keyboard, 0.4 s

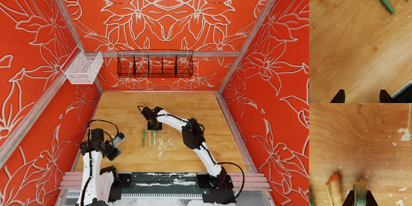R -6 855 448, -4 100 6, 100 4 0, 16. L -236 777 273, 26 92 29, 76 0 -65, 46. Camera 880, 0 76 64, 100 1 0

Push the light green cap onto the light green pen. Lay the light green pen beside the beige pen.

R> a1 x16
